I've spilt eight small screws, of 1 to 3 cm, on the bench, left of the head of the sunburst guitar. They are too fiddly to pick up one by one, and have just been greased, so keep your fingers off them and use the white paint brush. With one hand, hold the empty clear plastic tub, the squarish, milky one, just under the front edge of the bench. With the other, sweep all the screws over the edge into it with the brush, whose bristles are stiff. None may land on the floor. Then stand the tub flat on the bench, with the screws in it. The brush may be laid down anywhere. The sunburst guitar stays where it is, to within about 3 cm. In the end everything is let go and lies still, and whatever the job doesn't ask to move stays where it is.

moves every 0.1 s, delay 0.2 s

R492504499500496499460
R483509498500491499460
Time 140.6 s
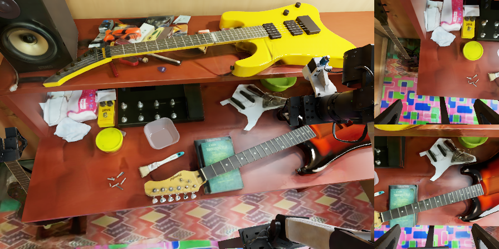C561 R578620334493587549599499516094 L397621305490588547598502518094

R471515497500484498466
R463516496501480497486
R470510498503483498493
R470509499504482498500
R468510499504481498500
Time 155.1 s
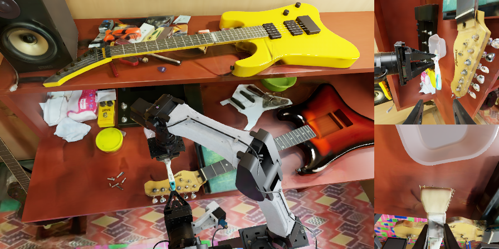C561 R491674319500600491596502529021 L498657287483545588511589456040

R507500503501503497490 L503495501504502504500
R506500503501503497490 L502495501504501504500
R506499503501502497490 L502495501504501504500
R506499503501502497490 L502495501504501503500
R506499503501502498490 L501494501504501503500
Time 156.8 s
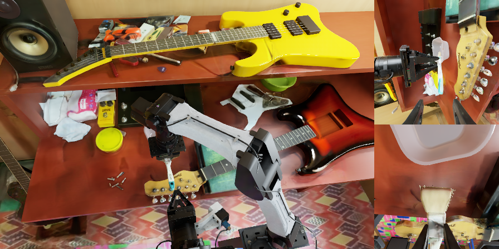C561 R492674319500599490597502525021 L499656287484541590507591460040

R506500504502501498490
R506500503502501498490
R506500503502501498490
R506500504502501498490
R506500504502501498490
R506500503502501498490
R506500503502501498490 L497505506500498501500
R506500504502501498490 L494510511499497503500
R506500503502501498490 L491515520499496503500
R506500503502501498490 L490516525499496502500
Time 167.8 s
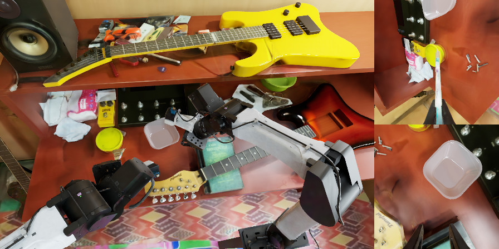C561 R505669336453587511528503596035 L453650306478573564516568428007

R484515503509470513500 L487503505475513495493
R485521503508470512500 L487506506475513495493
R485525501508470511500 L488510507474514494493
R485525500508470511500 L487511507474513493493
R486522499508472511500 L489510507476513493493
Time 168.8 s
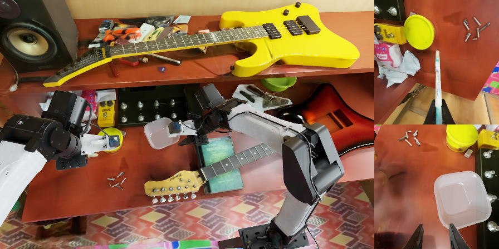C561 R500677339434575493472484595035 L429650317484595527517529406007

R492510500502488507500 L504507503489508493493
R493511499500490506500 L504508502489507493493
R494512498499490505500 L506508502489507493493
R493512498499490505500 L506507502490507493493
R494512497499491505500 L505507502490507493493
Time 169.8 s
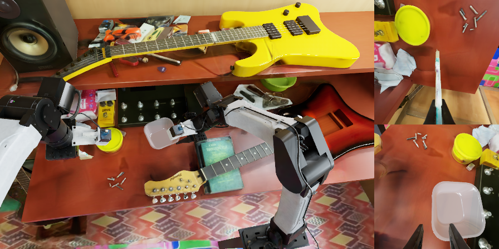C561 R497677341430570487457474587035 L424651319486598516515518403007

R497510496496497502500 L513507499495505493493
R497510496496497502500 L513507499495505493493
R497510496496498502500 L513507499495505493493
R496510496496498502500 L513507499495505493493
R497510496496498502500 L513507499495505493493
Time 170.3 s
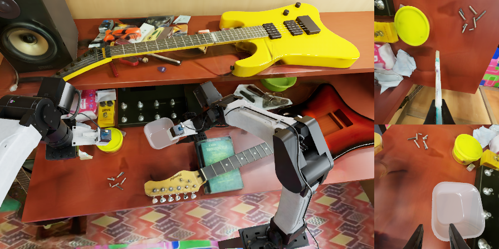C561 R497677341430570486456474586035 L424651319487598515514517402007

R497511496496498502500 L513507499495505493493
R497511496496498502500 L511506499496504494493
R496511496496498502500 L509503500497503495493
R496511496496498502500 L506500500498502497493
R497511496496498502500 L504500500
R497511496496498502500 L503500500
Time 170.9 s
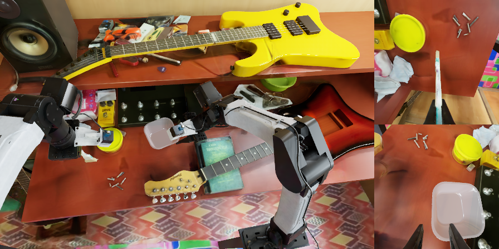C561 R497677341430570486456474586035 L426653319491599512512513402007

R496511496496498502500 L503501499
R496511496496498502500 L503501499
R497510496496498502500 L503501500
R497511496496498502500 L503501500
R496511496496498502500 L503501500
R497511496496498502500 L503501500
R496511496496498502500 L503501500
R496511496496498502500 L502500500
R496510496496498502500
R497511496496498502500
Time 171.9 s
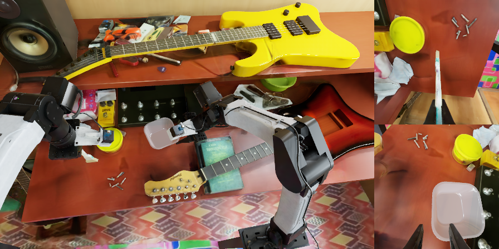C561 R497677341430570486456474586035 L427653319492599511511512401007

R497511496496498502500
R497511496496498502500
R490516493499498504500
R483521491501498505500
R478528489503498505500
R474528489504498505500
R475526493505499505500
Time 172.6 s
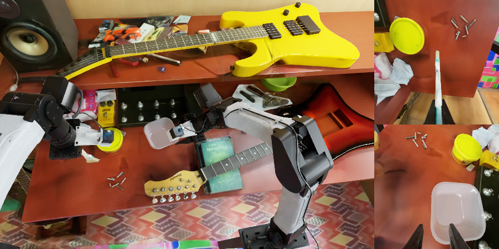C561 R496679341429569487457472586035 L427652319493599511511512401007

R481522497504500504500
R487521502503501502500
R491521504
R494522503
R496522501
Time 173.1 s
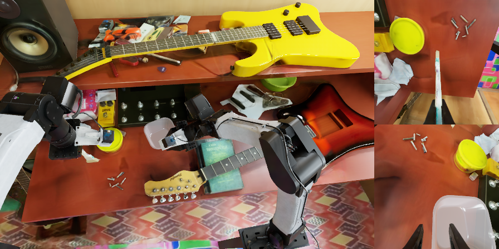C561 R488685338426566490457464583035 L427652319493599511511512401007

R496521500
R496520500
R496520500500500500500
R496517499
R497514498
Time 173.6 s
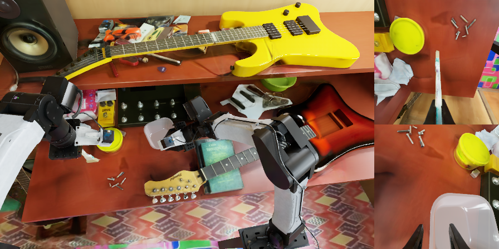C561 R488689340426566490457464583035 L427652319493599511511512401007

R498513496
R498513495
R499513495
R499514494
R499514494
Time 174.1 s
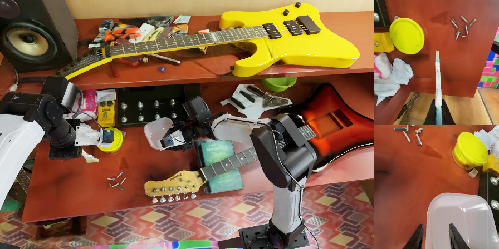C561 R487690341425565492458462582035 L427652319493599511511512401007

R499514494
R500514494
R500514494
R500512495
R500510496
R500509496
R500509496
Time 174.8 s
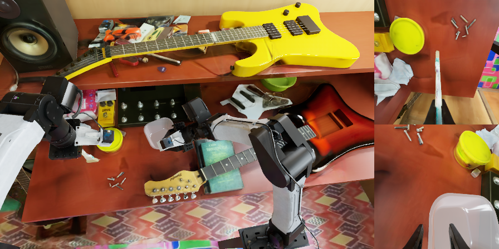C561 R487691340425566491458462582035 L427652319493599511511512401007

R500509496
R500509496
R500509496
R500509496
R500506498
R500502500
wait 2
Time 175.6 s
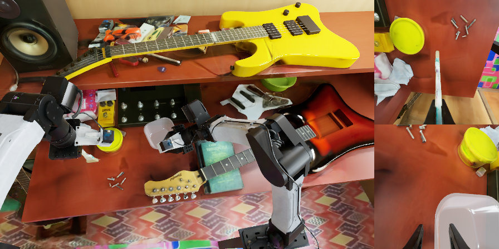C561 R487693339426566490457464583035 L427652319493599511511512401007

hold
R500500501500500500464
R500499501500500500464
R500500501500500500486
hold
hold
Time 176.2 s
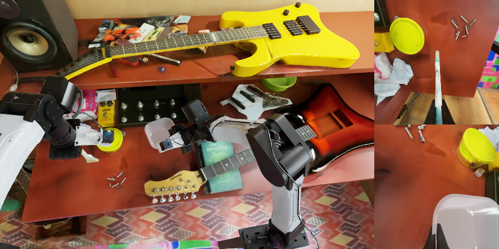C561 R486693340425566491457463582003 L427652319493599511511512401007

hold
hold
R501501499
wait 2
R501489497
R501476494
R501462492
R501448491
R498437493503500502498
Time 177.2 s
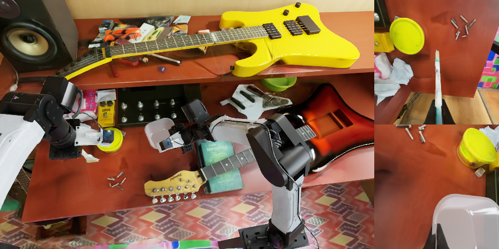C561 R486693339426566490457464583003 L427652319493599511511512401007

R496446498504500504498
R496449493504500504498
R497452486503500503498
R496448481503500502498
R494450472504500503498
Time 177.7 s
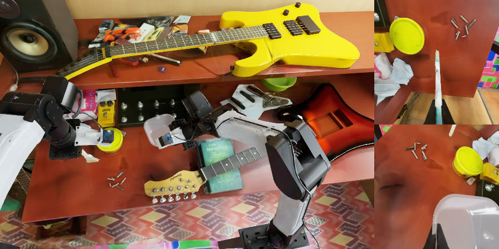C561 R487679336427567489457467584003 L427652319493599511511512401007

R492457466504501504498
R492467461504502503498
R493480459503502502498
R492484462503503503498
R491485464504504504498
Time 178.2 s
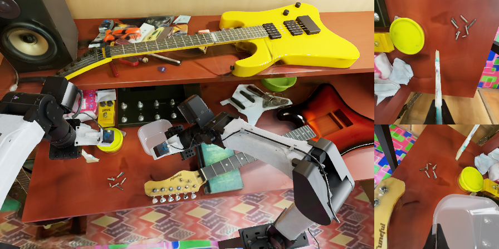C561 R485667323428568487455467583002 L427652319493599511511512401007

R492484479505504506498
R490481480506504507498
R489481478506504507498
R488482468505504507498
R489481476505503507498
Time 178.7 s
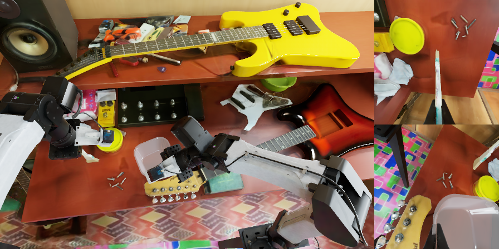C561 R484668307430570486454470584002 L427652319493599511511512401007

R489481479505504508498
R488481478505505508498
R488482469505505508498
R489480476504503508498
R488479479504505509498
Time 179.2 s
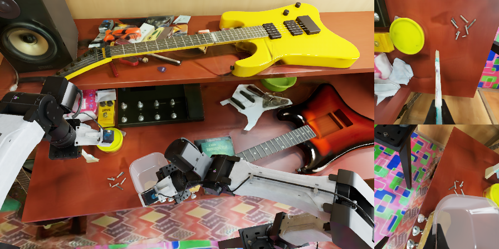C561 R482668291431571488454470583002 L427652319493599511511512401007

R487480478504505509498
R487482469504505508498
R488481476503504509498
R488480479503505509498
R487481478503506510498
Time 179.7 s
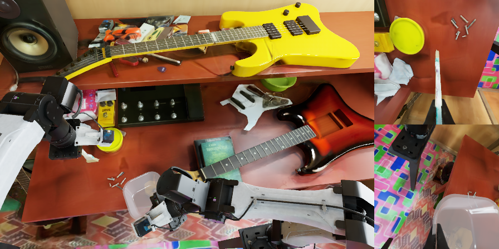C561 R479668275432572488453469582002 L427652319493599511511512401007

R485481470503505510498
R487481477502504510498
R485489482501505510498
R483499483501506509498
R481507478501506509498
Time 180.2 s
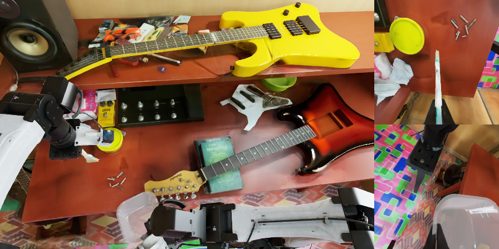C561 R477669262431572489453468582002 L427652319493599511511512401007

R480518479501504508498
R479522490501504509498
R477523498501505511498
R479508501500504512498
R478507499500503513498
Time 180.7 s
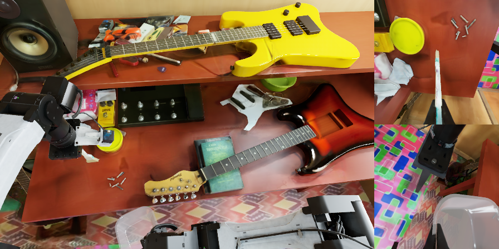C561 R475679254433574491454467582002 L427652319493599511511512401007

R475507499499502514498
R475518499500502512498
R481511499500501510498
R480509498500501511498
R477509498500501513498
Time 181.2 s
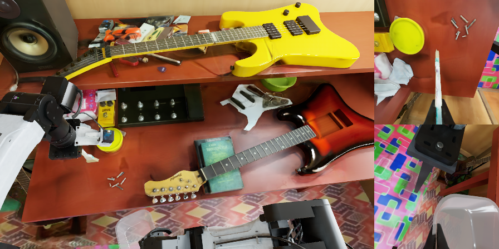C561 R472694254432573493456467584002 L427652319493599511511512401007

R476519498500501512498
R481512499500501511498
R478508499500501512498 L505502500
R473506499499501514498 L509504499501499500493
R471515500499501513498 L511506499501497500494
